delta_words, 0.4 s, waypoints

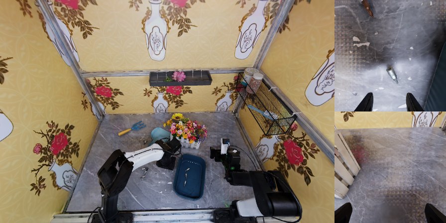R 310 808 461, -3 43 90, 100 3 2, 93. L -19 839 361, 5 100 8, 97 -3 -23, 42. Camera 892, -2 71 70, 100 2 0

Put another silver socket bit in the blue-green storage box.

R right 0 L right 7 down 36 away 8 cw 1 tipright 2 close 1
